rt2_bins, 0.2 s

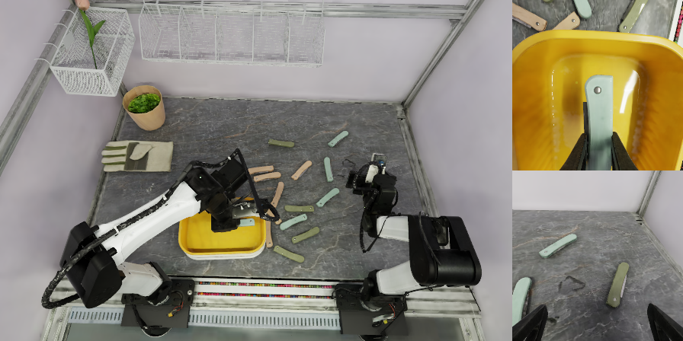R 378 -336 91, 90 -19 -38, -17 -98 8, 94. L 174 96 144, -1 -25 -97, -99 -10 3, 23. Camera -96 43 936, 48 -1 -88, 2 -100 2

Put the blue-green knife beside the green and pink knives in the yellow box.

0 128 128 128 128 128 128 0 127 129 105 128 128 127 245
